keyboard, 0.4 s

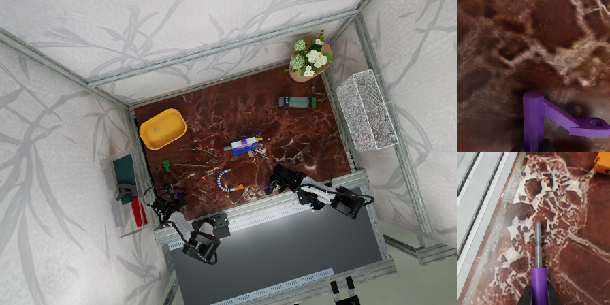R 218 1355 -118, -56 76 -32, -53 -4 85, 12. L -289 1356 -182, -6 97 24, 91 -4 41, 13. Camera 1378, 0 100 5, 100 0 0

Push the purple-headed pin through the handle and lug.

R> a2 r52 w30 k1 e2 j1 x6 L> d24 r40 w20 i2 e6 j6 x13
